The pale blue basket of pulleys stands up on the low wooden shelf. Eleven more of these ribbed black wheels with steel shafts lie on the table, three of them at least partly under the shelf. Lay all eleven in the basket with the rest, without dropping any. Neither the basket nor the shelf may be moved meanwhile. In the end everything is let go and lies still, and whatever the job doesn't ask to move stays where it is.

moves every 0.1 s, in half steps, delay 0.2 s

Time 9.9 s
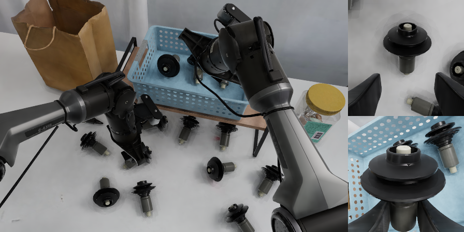C555 R516616367485579560579545460026 L472664338501600501552500414057

R500492498
R500494498
hold
hold
hold
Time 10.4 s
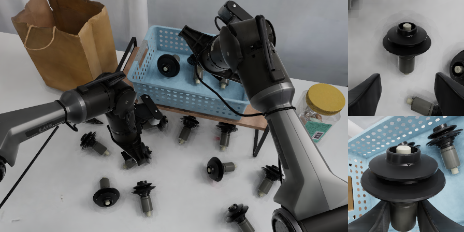C555 R516614367485578561579547460026 L472664338501600501551500414057

hold
R499514506 L500508502501502498500
R499526515496500501490 L500516502
R501556529492500500490 L500536500503502493500
R500584543489498498490 L500554500504500491500
R503614547487498497490 L501570504504500493500
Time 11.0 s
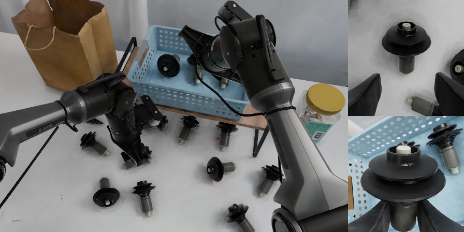C555 R516615367484578560579547460026 L471665337501600501550500413057

R503626547489498496490 L505580505503498493500
R502610536493498497490 L505574505
R504594524 L503564503
R503562514 L503538503
R502534510 L501518504
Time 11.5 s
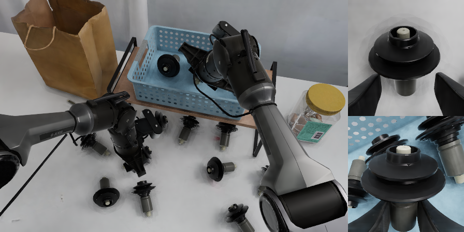C555 R516634374485583554579543457026 L472679337503600502548500412057

R501518506 L500506502
R501514506
R501516504
R501516504
R503514503
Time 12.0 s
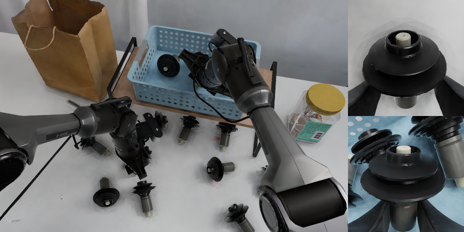C555 R516638375485583554579543457026 L472682337503600502548500412057

R502512501
R502508501
R500504500
hold
hold
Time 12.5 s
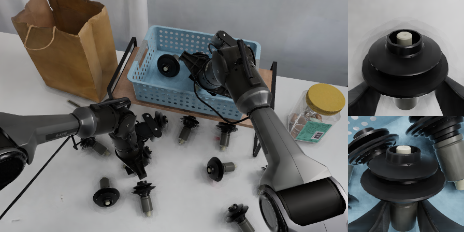C555 R516640375485583554580543457026 L472682337504600502550500413057

hold
R500498500500500500514 L500498500500500500460
R500498500500500500512 L500498500500500500460
R500494498500500500510 L500496500500500500460
R501494496 L500496500500500500474
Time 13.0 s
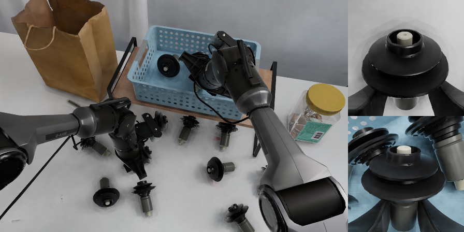C555 R516640375485583554580543457031 L472682337504600502550500413034

R505472486 L500496500500500500474
R509452477500498500500 L500494500500500500474
R514420456501490494500 L500488500
R516398439503482487500 L500480500
R519390407504470481500 L502456500502504500490
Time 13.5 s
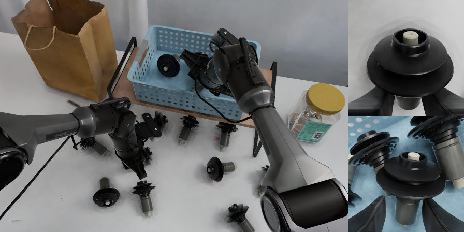C555 R517636374485582555580543458036 L472682337504600502550500413027

R522394384502462475500 L504432501504506499490
R530444359489470480500 L513402501508522498490
R537492345477480489500 L518384498512540497490
R544554350460506505500 L526372496518558496490
R548592357450526516500 L533368492521570495490
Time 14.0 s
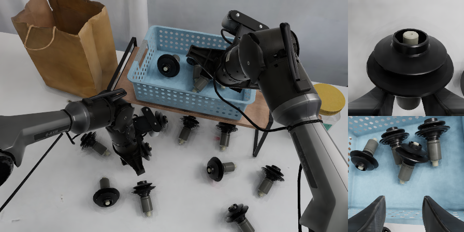C555 R522615354483582555591534477036 L472673337505600503545500411027

R546612366444548526500 L541362500527564492490
R545616370443562530500 L545360508530554487490
R541608379448574531500 L549358523532530478490
R539600388454580531500 L552358535530514470490
R534588401462584530500 L553364549524490461490
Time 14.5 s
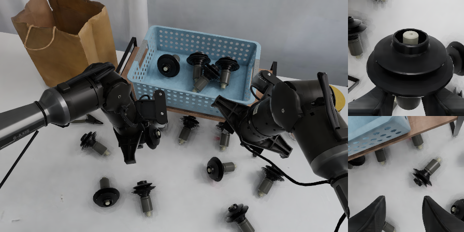C555 R531632327482593531577533446036 L479648337514598513508512401027

R534582410465586527500 L556368554518476457490
R530574419469588526500 L554386563507458451490
R527570422473590525500 L550400572496448448490
R522564429477592526500 L546432571484442448490
R518558436480592527500 L543452570478440450490
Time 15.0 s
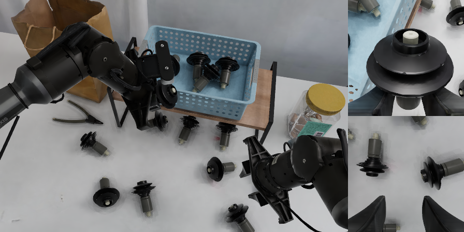C555 R539649308479596519527525407036 L490623348536589529523521405027

R515550443482592529500 L540466563470442454490
R512546448484592528500 L537470559469442454490
R511540452486588528500 L530474548467448458490
R510538456488584528500 L526480539468454462490
R508530463490572525500 L521482530472464470490
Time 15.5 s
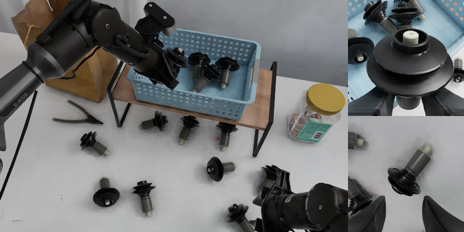C555 R543659296476594524463514408036 L498617361549582531562493422027

R505526470491560521500 L518484523475470473490
R503518477492546516500 L512484516483478479490
R501516479493534514500 L511484512488484484490
R498512482494522510500 L508482508495490489490
R496510484493512506500 L507482504498496492490
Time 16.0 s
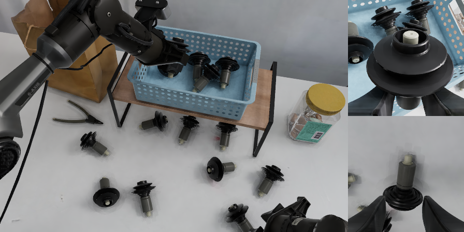C555 R546663292476592532426504433036 L501616366555579528575468442027

R495508487493506504500 L505484503501498494490
R495508487495502503500 L505484503
R495506487495500503500 L503484503
R495506487495500503500 L503484503
R495506489 L503486503
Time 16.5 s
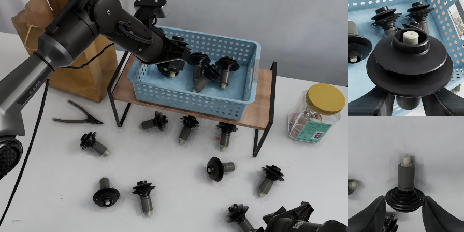C555 R546664291476591534421502438036 L501616367556578528576465445027

R496504491 L503490503
R499502494 L502494501
R499502496
hold
hold
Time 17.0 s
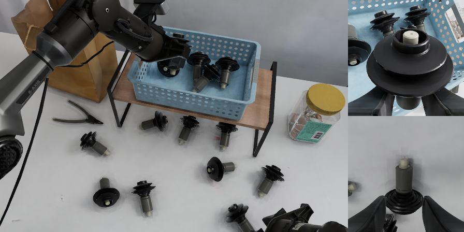C555 R546664290476591533421501439036 L501615367557577528576465445027

hold
hold
hold
hold
R497508505500500500520 L500504500499506496490
R494518510500500500520 L498506500496512491490
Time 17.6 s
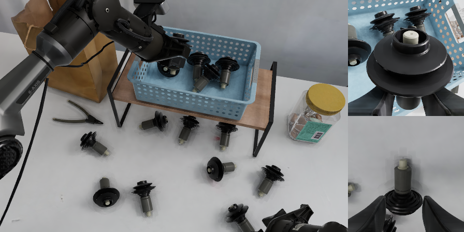C555 R546665290475591533421501438036 L501614367557577529576464445027

R488538519500500500510 L511536510490520486490
R484556528 L523566519485526481490
R483566533 L538604520481522490490
R485568532 L545628516477516499490
R490556525 L533618509481510507490
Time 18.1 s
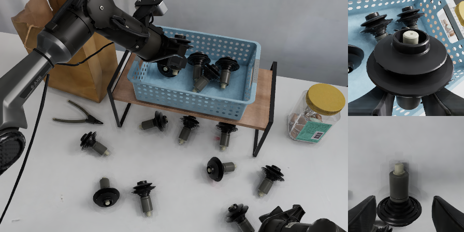C555 R543671292474591531421498438056 L503619369566572519567455441027

R494544520 L523596501486506510490
R499526513 L511558495491504506490
R502514508 L505528495
R503508503 L503508495
R504506501 L503504493
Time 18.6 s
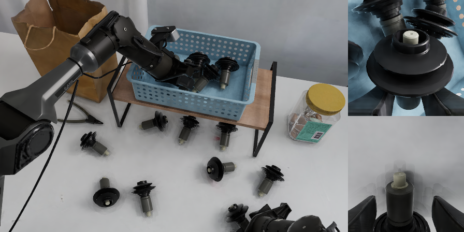C555 R541680296474591532421499439056 L508639372565576508566450444027

R504506501 L502504491
R502506501 L502504491
R502506500 L503504493
L501504494
L501502494
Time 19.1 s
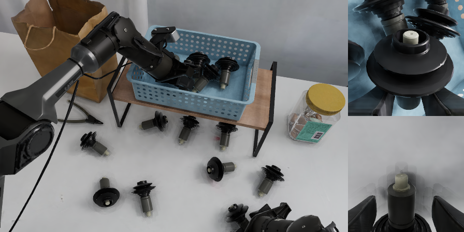C555 R541680296474591532421499439056 L508639372565576508566450444027

L501502496
hold
hold
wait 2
R500498500500502500460 L500498498500500500514
R500498500500502500460 L500496498500500500512
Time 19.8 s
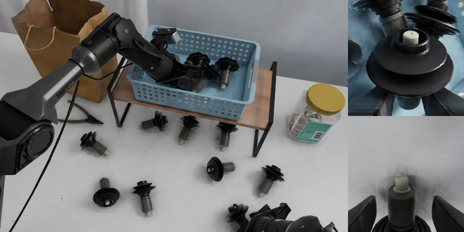C555 R541681296475591532421500439056 L508640371565576508566450443027

R500496500500502500460 L500496498500500500510
R500496502500500500475
R500494502500500500475 L498488499
R500494502502498500475 L495480497502500500500
R500480502 L488464495504500499500
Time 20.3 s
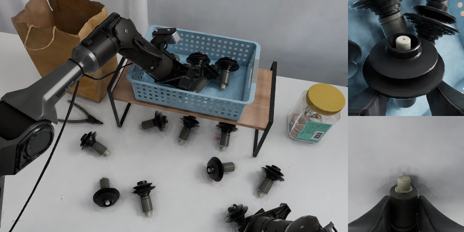C555 R541681296475591532420499439026 L508640371565576507565450443038

R500464502 L484452494505498497500
R499426513509496502490 L477448489508496498500
R494392528513492501490 L471448489506494501500
R486368561521482501490 L457444485507490504500
R479360583526474498490 L445442484508486506500
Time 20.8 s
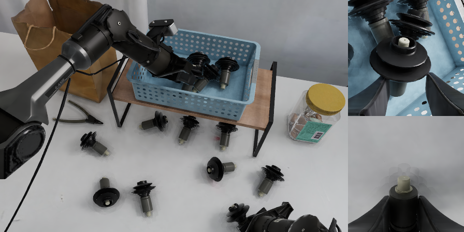C555 R541675296475591533422501438026 L507631369566574510564451441038

R468360600534464494490 L424440475509480512500
R461360606537458491490 L408442468508474517500
R458360607539452484490 L394462459503468522500
R458366607539448481490 L384480452497464523500
R457370605541446472490 L389530448486462528500
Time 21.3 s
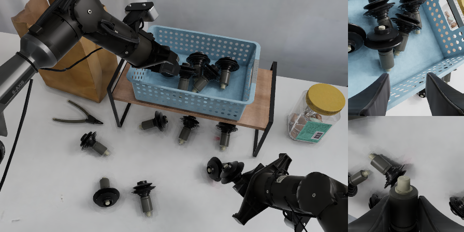C555 R535649314468584544436515425026 L496615362562576522571458444038

R458370607544442467490 L399570448476462530500
R459376604546440458490 L416606450468466530500
R463382603549438454490 L429622451464470531500
R469400594547438446490 L438624447462472530500
R475414584545440440490 L441622442461472528500
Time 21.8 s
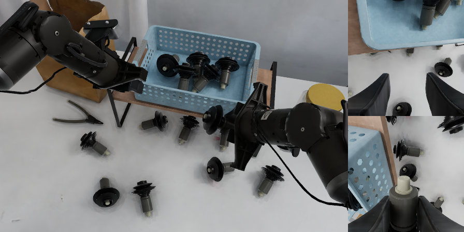C555 R526626336464577552475546415026 L476622351542587525588467467038

R482430570540440435490 L442618438461470526500
R486440563538442433490 L441616434459470526500
R490450554533442431490 L443612433459466528500
R491454549532444429490 L443608431459464528500
R495460540529446431490 L445600435461462528500
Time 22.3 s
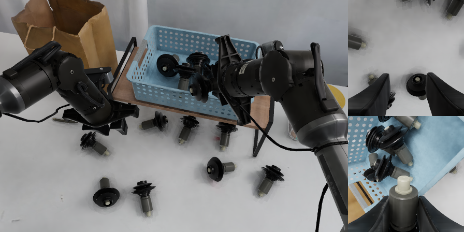C555 R520614353471576558533565431026 L465644338524597506597477493038

R498462535527450434490 L448592438463460525500
R501464529522458443490 L455574451470464521500
R504466524519466450490 L462562462474468521500
R506468515516476463490 L471546474481476517500
R505468511514482472490 L477538481485480514500
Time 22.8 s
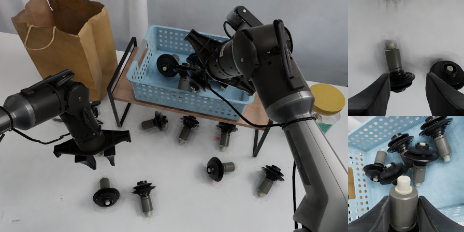C555 R517612361482578559579548461026 L457659326511599488597492521038

R506468507512490483490 L481528488490488509500
R505468505510494491490 L484522494494494508500
R507468503509498496490 L487518497495496505500
R507468503508500498490 L489518496495496505500
R505468503508500498490 L489518496495496505500
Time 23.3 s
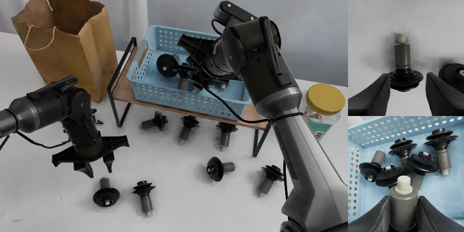C555 R517612362487579560589536472026 L455663323508598483596497529038

R505470503508500498490 L489518498497496505500
R504474501508500498490 L489514498
R504484499 L492508500
R502488500 L496504501
R502488500
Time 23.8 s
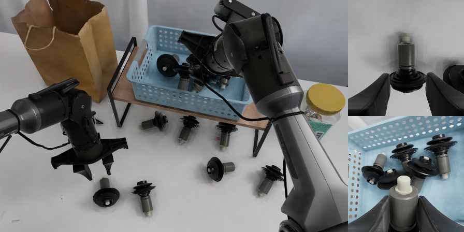C555 R518610363488578561589536473026 L454664322507598481595499531038

R500490498
R500492500
R500494500
hold
hold
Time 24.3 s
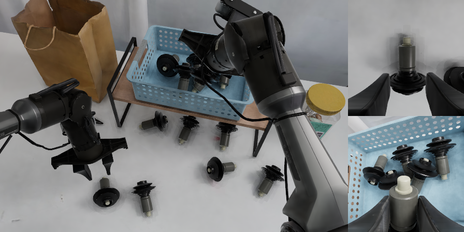C555 R518609362488577562589536473026 L454665322507598481595499531038

hold
R500512508 L500510498500500500518
R499524515496500501490 L501518498500500500518
R500552525491500498490 L503536493498500500509
R498580535487500497490 L504550493
R501606539481500496490 L504562491
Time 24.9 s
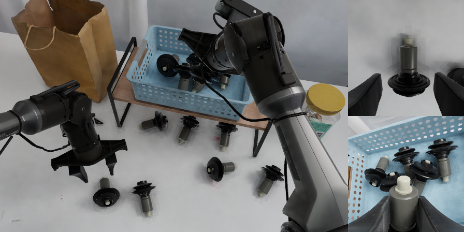C555 R518609363487577563589536474026 L454667322506598481595500532055

R503618540479502497490 L509568487
R505604528481502498490 L511562487
R502588518483502498490 L511552487
R500554508490500500490 L510530491
R501534504494500501490 L509514494
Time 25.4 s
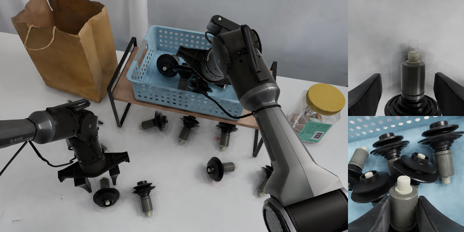C555 R518628369490583554591530470026 L453679320505598481595501533055

R502520501 L508504498
R502516500 L507500496
R502514500 L507500496
R504512499 L507500496
R502510500 L505500497
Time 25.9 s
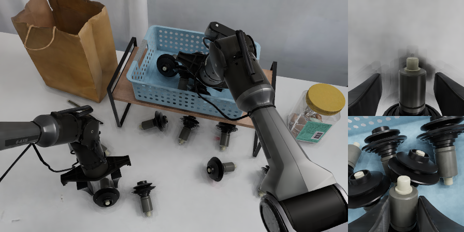C555 R517632370491584553591529470026 L454682320506598482595500533055

R501510498
R501508498
R500508498
hold
hold
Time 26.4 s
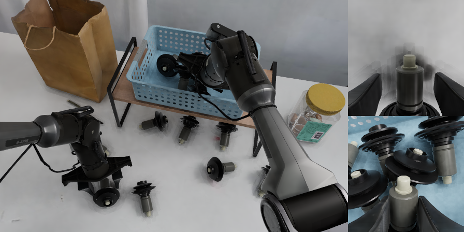C555 R518632370490585552590530469026 L455682319507598481595500532055

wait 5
R500498500500500500514 L500498500500500500460
R500498500500500500512 L500498500500500500460
R500498500500500500510 L500496500500500500460
R500496498 L500496500500500500474
R501488496 L499492502500500500474
